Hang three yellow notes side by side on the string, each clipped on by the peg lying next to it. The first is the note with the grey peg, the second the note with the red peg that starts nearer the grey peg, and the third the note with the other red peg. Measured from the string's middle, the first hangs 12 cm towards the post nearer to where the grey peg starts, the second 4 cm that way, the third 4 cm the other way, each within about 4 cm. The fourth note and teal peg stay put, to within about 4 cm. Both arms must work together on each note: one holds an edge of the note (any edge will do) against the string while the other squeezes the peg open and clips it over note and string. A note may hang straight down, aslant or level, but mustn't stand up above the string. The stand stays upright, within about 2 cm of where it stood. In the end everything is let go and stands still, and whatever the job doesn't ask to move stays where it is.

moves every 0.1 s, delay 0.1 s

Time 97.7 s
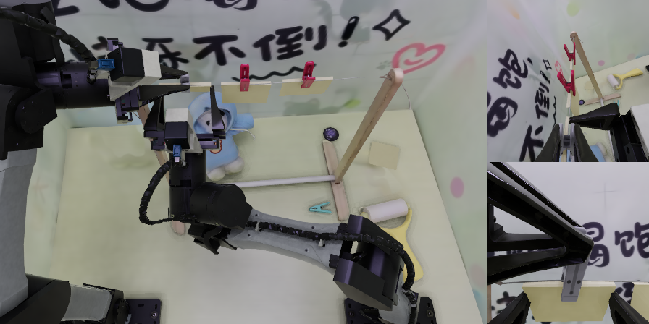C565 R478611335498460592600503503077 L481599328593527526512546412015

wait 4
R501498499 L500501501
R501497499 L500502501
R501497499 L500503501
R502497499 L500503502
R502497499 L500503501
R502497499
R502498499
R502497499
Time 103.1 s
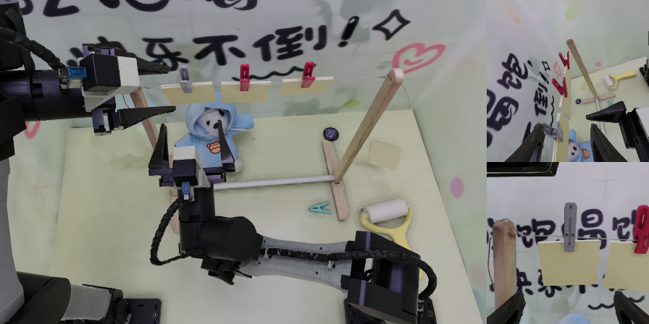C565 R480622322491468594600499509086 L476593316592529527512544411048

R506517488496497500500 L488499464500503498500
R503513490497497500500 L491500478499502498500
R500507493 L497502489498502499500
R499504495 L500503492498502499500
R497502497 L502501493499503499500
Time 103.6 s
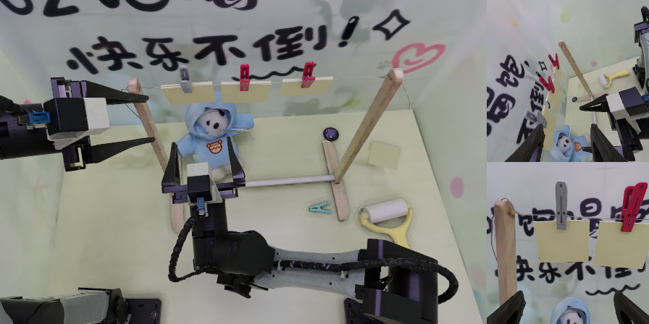C565 R483626319489471595599499511086 L472592308592528528513546412048

R497503497 L502500493499503498500
R497503497 L502500494499503498500
R497502497 L502500494499502498500
R497502498 L501500495
R498502499 L501499496
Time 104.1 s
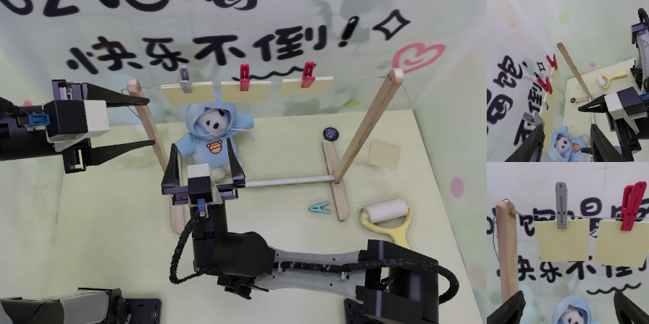C565 R482626318488472595599500512086 L472593307592527527512545411048

L501498497
hold
hold
hold
hold
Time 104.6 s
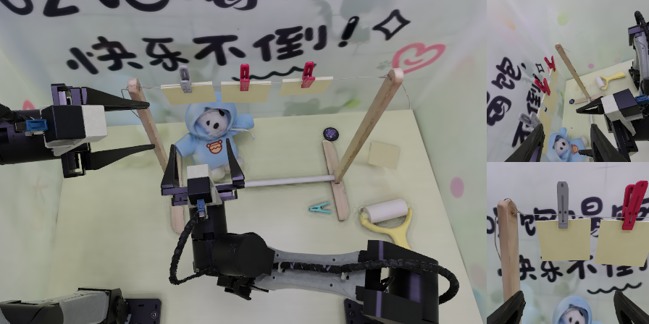C565 R482626318488472595599500512086 L473592306593527526512545412048

hold
hold
hold
hold
hold
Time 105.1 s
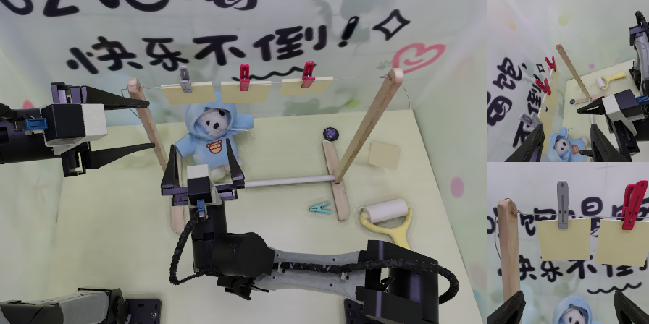C565 R482626318488472595599500512086 L473592307593526527512545412048

hold
hold
hold
hold
hold
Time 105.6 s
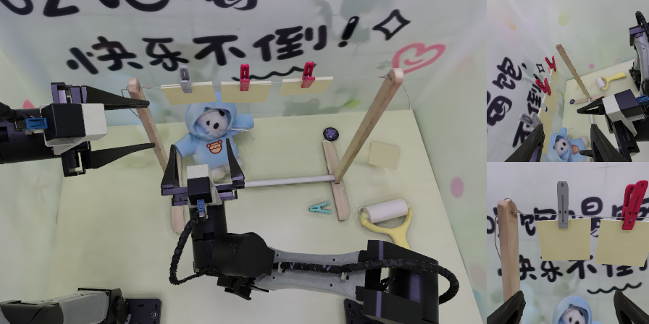C565 R482626318488472595599500512086 L473592307593526527512545412048

hold
hold
hold
hold
hold
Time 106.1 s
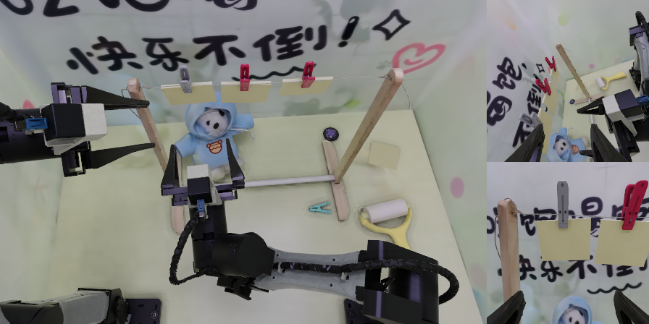C565 R482626318488472595599500512086 L473592307593526527512545412048

done
